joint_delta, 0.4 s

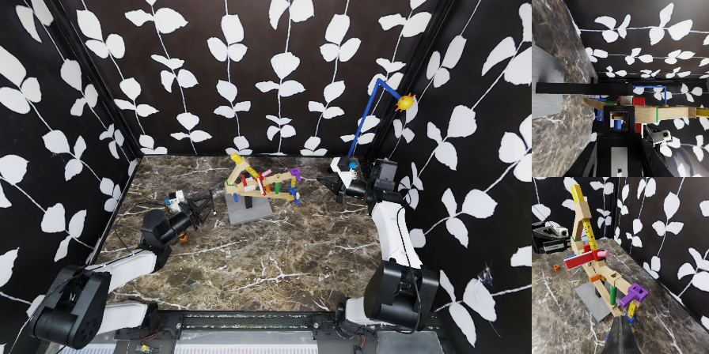R joints -14 82 68 -24 -71 -44, 367 -230 297, 48 86 -19, 88 -46 12, 0. L joints -13 75 21 52 32 -90, 336 140 201, 71 -70 -3, 3 -1 100, 39. Camera -118 -48 892, 64 -1 -77, 0 -100 1

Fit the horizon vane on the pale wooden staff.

L474499493537468491461
